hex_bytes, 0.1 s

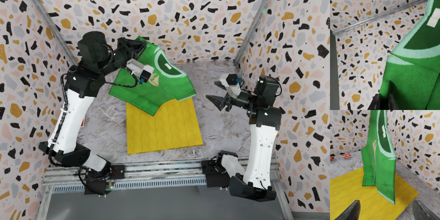R 192 559 404, -79 25 56, 54 -12 83, 67. L -75 424 499, 69 12 71, -29 95 12, 12. Camera 960, 0 87 49, 100 -1 0

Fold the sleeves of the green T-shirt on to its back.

7D083D86985A7CB8514D5800800800800800800FFF
